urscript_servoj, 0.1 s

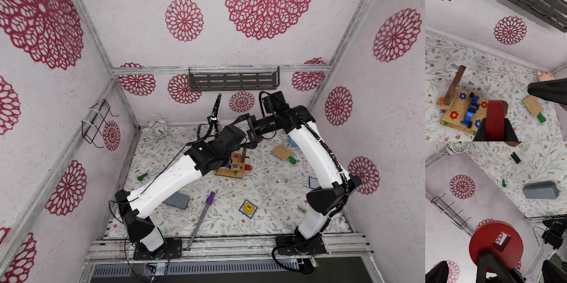R joints 24 103 123 -71 -42 90, 329 -33 372, 16 80 -58, -70 -32 -64, 84. L joints -55 94 103 -47 -37 -53, 327 8 365, 86 -18 -48, 4 -91 41, 14. Camera -133 65 891, 64 -1 -77, -3 -100 -1
servoj([0.4128, 1.7970, 2.1404, -1.2353, -0.7389, 1.5679]) # right
rq_move(36) # right
servoj([-0.9623, 1.6396, 1.7950, -0.8253, -0.6389, -0.9327]) # left
rq_move(218) # left

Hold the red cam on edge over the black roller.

servoj([0.4130, 1.7958, 2.1343, -1.2417, -0.7452, 1.5677]) # right
rq_move(255) # left
